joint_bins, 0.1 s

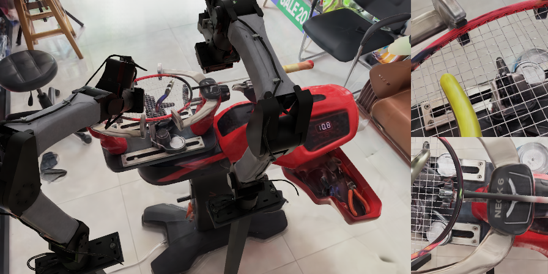R joints -3 72 88 -78 -5 -2, 275 -226 1202, 46 7 -88, 2 -100 -7, 28. L joints -42 84 61 -19 -15 -12, 342 -11 1102, 71 -28 -65, -39 -92 -3, 28. Camera -367 23 1752, 59 -22 -77, -35 -94 0

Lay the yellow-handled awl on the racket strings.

127 128 128 128 127 128 76 127 128 128 127 127 127 47
